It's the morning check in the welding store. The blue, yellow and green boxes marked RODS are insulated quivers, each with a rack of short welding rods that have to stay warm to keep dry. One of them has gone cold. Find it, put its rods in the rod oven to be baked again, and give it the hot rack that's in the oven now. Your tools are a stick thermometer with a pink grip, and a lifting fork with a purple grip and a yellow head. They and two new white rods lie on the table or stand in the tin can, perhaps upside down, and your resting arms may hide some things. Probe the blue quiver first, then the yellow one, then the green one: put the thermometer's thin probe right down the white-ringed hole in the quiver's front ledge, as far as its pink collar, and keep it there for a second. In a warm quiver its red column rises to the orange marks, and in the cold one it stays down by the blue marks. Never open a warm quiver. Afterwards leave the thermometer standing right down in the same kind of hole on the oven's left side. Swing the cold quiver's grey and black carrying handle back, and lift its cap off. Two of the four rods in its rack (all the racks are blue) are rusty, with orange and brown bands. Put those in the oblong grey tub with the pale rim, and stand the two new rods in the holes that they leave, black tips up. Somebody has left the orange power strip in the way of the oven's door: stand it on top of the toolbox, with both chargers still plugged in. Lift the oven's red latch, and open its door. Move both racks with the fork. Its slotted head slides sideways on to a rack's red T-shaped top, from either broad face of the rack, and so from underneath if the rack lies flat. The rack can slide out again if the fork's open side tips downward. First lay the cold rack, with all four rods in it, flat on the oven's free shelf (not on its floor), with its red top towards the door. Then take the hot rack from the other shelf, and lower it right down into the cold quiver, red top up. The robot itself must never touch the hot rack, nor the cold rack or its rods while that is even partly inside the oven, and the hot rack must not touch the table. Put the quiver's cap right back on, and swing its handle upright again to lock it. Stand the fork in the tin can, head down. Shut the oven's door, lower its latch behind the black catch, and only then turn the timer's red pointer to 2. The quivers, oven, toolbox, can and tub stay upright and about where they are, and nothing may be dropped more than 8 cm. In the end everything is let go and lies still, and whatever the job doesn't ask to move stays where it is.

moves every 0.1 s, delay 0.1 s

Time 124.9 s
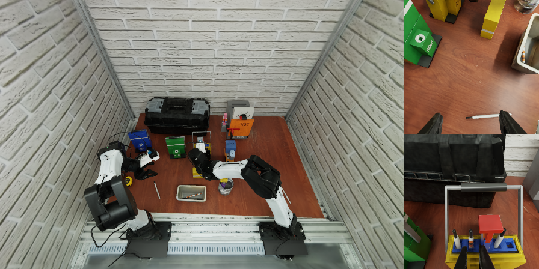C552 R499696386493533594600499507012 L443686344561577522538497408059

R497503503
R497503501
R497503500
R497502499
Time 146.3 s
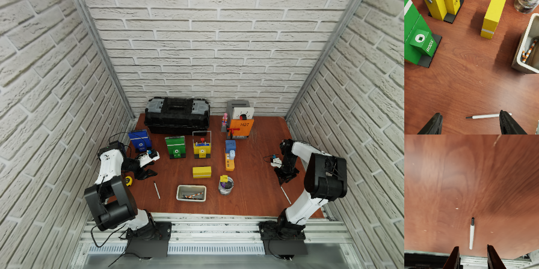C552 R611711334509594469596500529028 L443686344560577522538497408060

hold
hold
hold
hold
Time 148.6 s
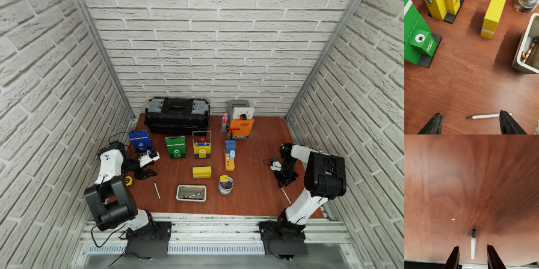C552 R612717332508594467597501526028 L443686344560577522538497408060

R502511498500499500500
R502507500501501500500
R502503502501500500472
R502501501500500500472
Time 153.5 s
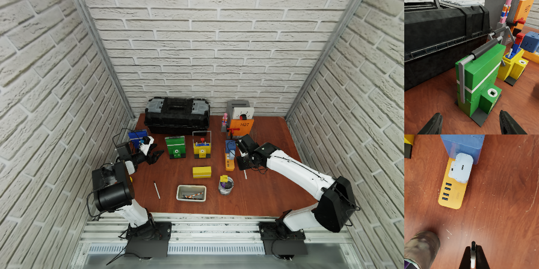C552 R555687352499592538597492522005 L443689378568528568571496430060

R456484532522505505496 L500487504508501500500
R464485529518504505497 L500491503506501500500
R465484530519505506497 L500493502505501500500
R463483532521506506496 L500495501504500500500
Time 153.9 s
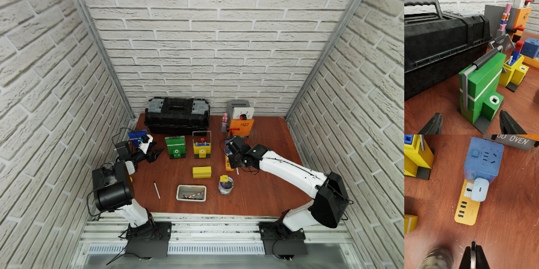C552 R545685357498586551597490520005 L443685379569524569571498430060

R454482533523505506496 L500498501
R449481533524505506496
R450479534525506507496
R451478534525506508496
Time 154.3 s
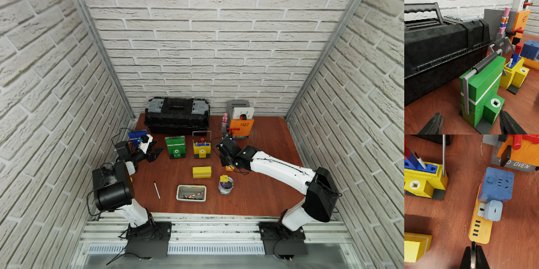C552 R533683362498578562598488519005 L443685379569522569571500430060

R452477534525506508496
R452477533526506508496
R452477532526506508496
R451478530526505509496
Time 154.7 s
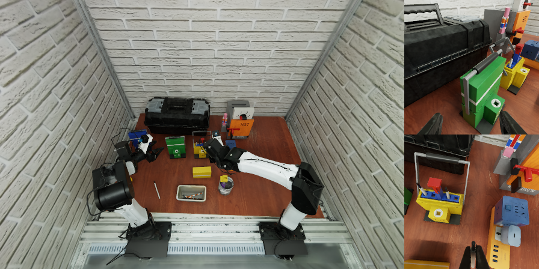C552 R520680368497565576598487515005 L443685379569522569571500430060

R453478529525505509496
R457478527523504508496
R465479523520504508496
R472483522517504507496
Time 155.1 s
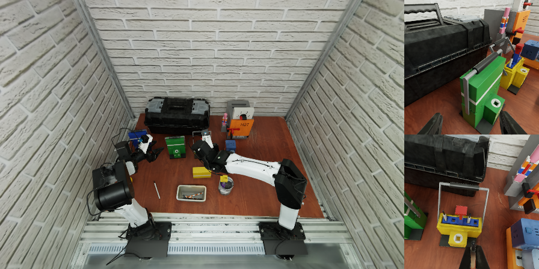C552 R508678375496551586598488512005 L443685379569522569571500430060

R477487520514504507496
R480491519512503506496
R483493517511503506496
R485494515510502505497
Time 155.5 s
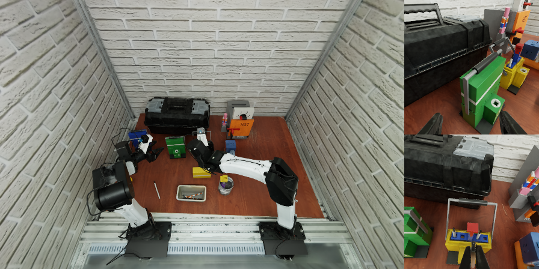C552 R502676379496543590599489510005 L443685379569522569571500430060

R486493514509502505496
R486493514509502506496
R487493514509503506496
R488494514508503506496
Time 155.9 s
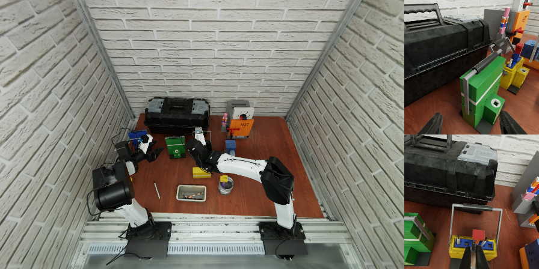C552 R500676381495540592599489510005 L443685379569522569571500430060

R491495511507503505496
R493495509506503505496
R494495508506503505496
R495495508506503505496
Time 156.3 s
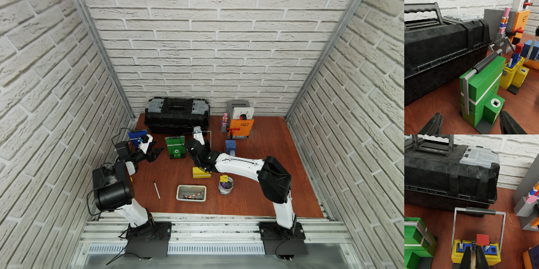C552 R498676383495538592599489510005 L443685379569522569571500430060

R495496507505502505496
R495496507505502505496
R495497506504502504496
R496495504504501504496
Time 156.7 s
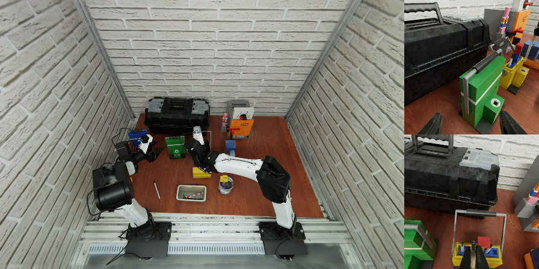C552 R498676383496536593599490509005 L443685379569522569571500430060

R497494503503501503496
R499495502502500502496
R500498501
hold
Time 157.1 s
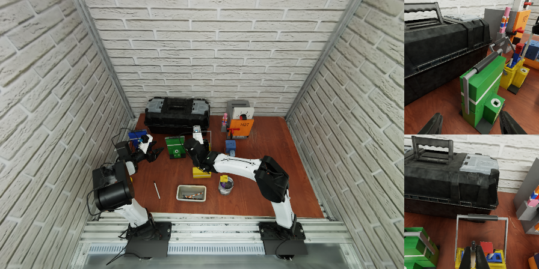C552 R497675385496533594599493507005 L443685379569522569571500430060

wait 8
R501503503499501500496
R501505507498502500496
R500504507
R500504505
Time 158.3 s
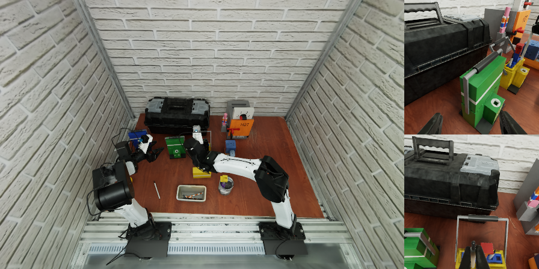C552 R496675385496533594599492507005 L443685379569522569571500430060

R501504504
R501504503
R501503503
R500503503
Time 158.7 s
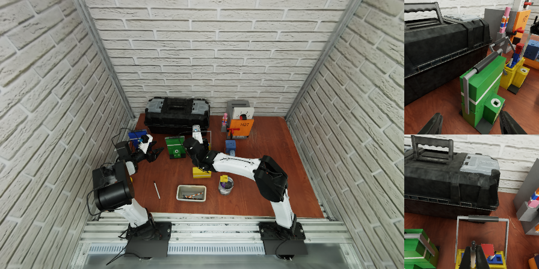C552 R496675385496534594599492507005 L443685379569522569571500430060

R499500503500501501496
R498498503502500501496
R498498505
R498499508
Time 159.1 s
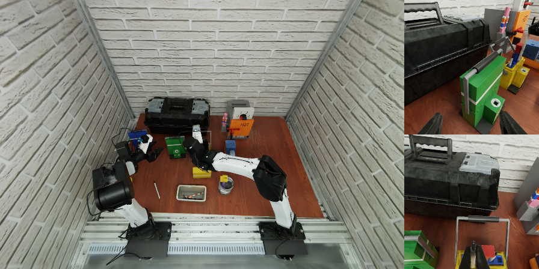C552 R496676386497534594600492506005 L443685379569522569571500430060

R498500508
R498499508
R497498508
R497497508
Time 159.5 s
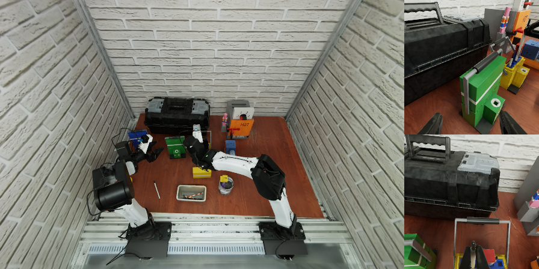C552 R497677388498534594600492505005 L443685379569522569571500430060

R498499505501499501496
R500502502500500500496
hold
hold
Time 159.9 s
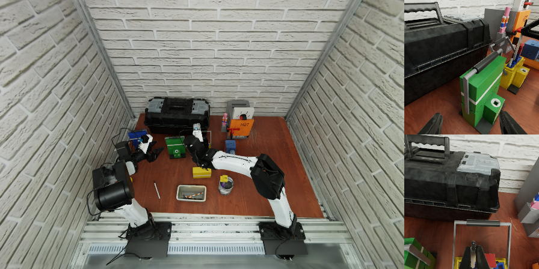C552 R497678390498534594600492505005 L443685379569522569571500430060

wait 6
R499498500
R500498501501501500496
R500498501
R501498501
R501498501
R501498500
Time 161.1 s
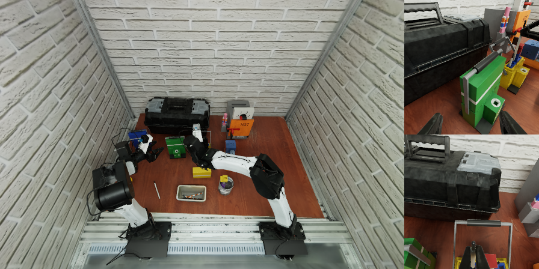C552 R496678390498534594600492505005 L443685379569522569571500430060

R501497500
R501498500
R502498501
R501498501
R501498500
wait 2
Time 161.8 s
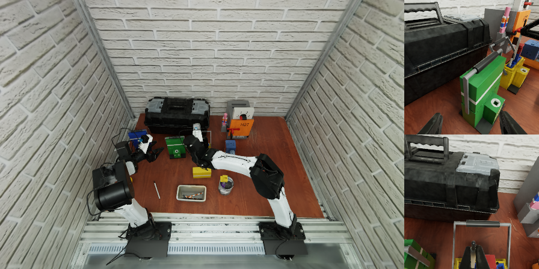C552 R497677390499534594600492504005 L443685379569522569571500430060

hold
R500503500
R501506500
R501507500
R501508499
R502509499
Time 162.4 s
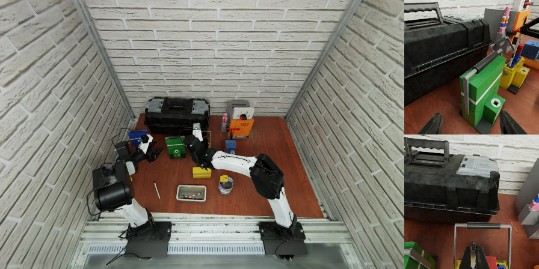C552 R496677390498532595600493504005 L443685379569522569571500430060

R502510499
R502510499
R502510498
R503510498
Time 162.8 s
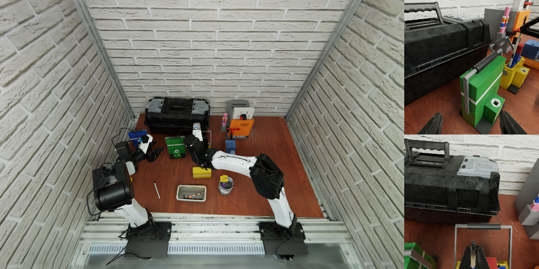C552 R496677390498532595600494504005 L443685379569522569571500430060

R502508499
R501504499
hold
R500503500
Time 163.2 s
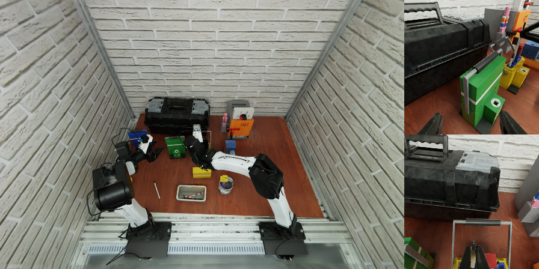C552 R497679390499533594600492504005 L443685379569522569571500430060

R501506500
R501506500
R500507501
R500507501
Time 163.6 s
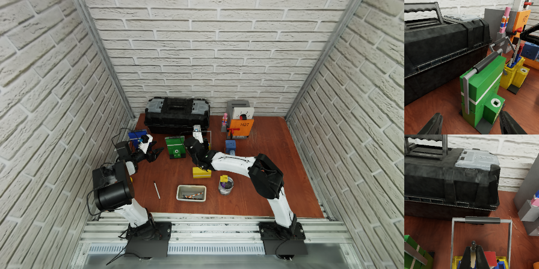C552 R497680390499534594600492504005 L443685379569522569571500430060

R500506501
R500504501
R500502501
hold
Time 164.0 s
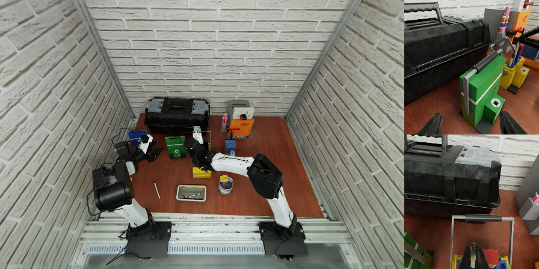C552 R497682390499534594600492504005 L443685379569522569571500430060

hold
hold
R500502501
R501505501
